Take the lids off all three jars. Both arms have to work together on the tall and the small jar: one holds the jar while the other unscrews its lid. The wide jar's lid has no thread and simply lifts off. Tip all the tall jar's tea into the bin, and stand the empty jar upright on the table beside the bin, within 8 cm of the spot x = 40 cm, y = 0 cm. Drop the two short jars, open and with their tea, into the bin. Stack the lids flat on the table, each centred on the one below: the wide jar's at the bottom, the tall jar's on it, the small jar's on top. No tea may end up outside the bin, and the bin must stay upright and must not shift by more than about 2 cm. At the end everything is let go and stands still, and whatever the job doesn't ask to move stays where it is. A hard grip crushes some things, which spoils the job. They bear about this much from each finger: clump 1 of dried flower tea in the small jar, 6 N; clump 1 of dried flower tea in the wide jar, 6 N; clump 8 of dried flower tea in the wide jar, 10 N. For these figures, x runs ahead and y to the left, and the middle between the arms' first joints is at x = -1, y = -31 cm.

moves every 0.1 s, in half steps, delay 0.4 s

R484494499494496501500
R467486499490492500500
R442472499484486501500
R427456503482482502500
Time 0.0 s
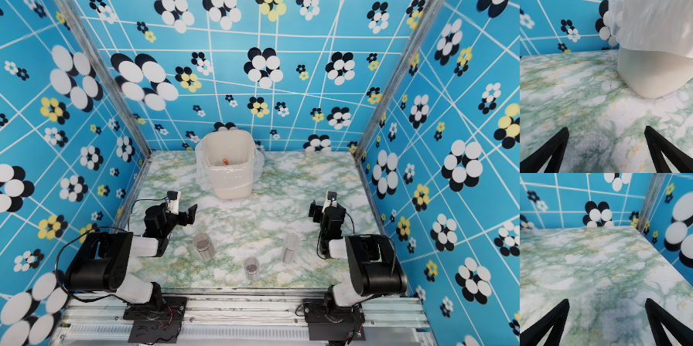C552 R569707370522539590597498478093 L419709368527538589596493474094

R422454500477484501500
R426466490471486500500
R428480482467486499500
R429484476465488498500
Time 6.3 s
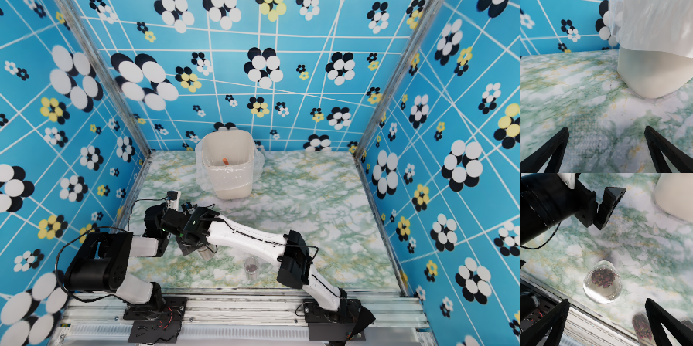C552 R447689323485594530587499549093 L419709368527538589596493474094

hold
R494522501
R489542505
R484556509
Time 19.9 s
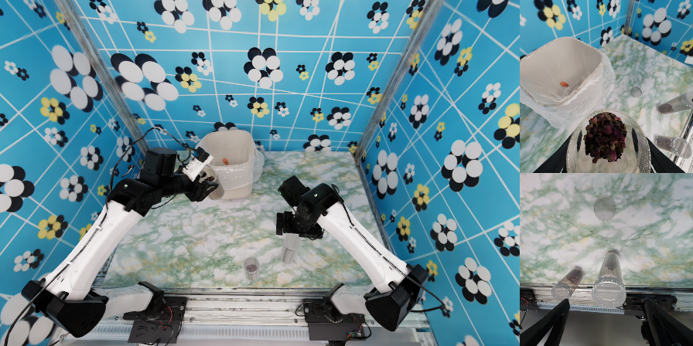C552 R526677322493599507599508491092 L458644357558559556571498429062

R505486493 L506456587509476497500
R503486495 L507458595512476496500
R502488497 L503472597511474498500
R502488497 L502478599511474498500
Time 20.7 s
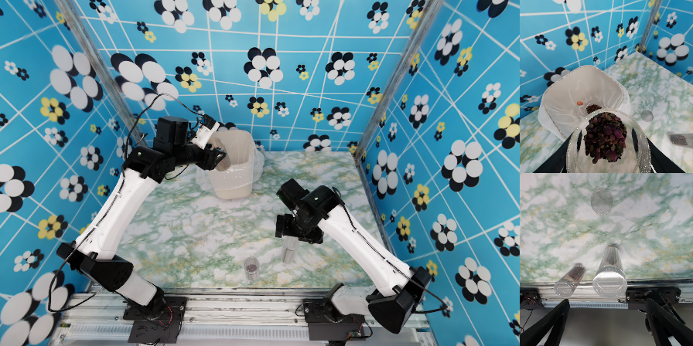C552 R526676319493600506599508486092 L462634376552555565579498438062

R504496498 L507524592508474498500
R504500501 L505518577509476497500
L505524569507476497500
L504526561507478497500
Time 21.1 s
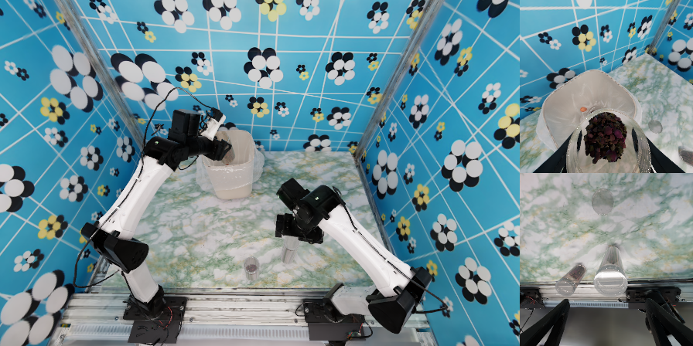C552 R525674319492600506599508486092 L465639389546558567583498445062

L509522557508480498500
L507512546510482500500
L508508542510484500500
L504502539511484498500
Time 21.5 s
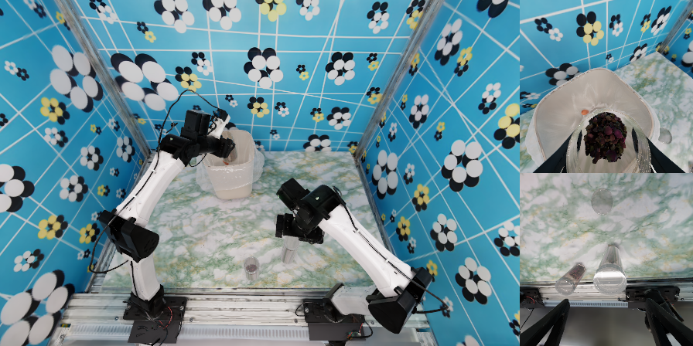C552 R526674319493600506599508486092 L467647397541561568587496451062

L503500541511484498500
L504502539511486498500
L504502537511486498500
L503500534511488498500
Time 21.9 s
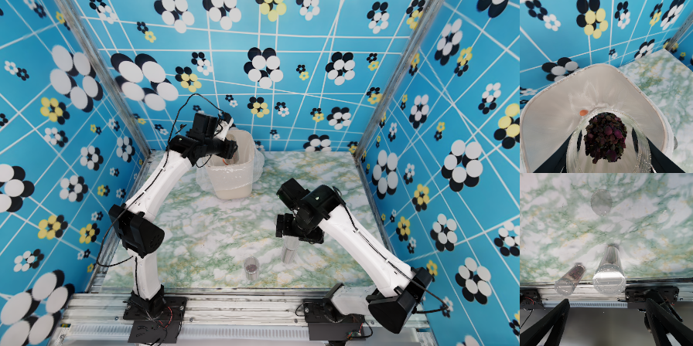C552 R526674319494600507599507486093 L468653400538563567589496454062

L503500534511488498500
L503504534510488500500
L503504534510488500500
L503498531510488500500
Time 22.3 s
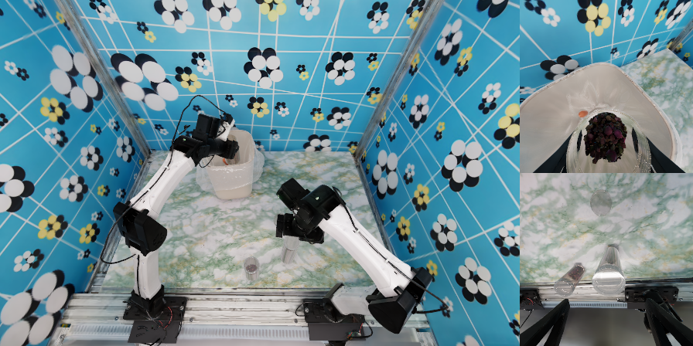C552 R526674319494600507599507486093 L469655401537564568589495456062

L501490527513488499500
L499484526514490497500
L497482525514490497500
L497484525513490499500
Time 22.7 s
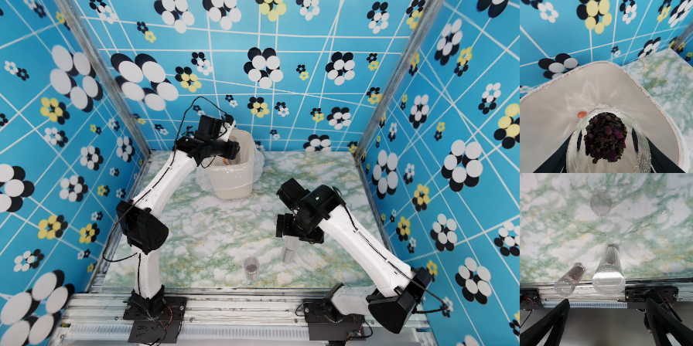C552 R526674319494600507599507486093 L470657402536565567590495456062

L497486522513490499500
L497486522513490499500
L497486522513490499500
L497486522513490499500
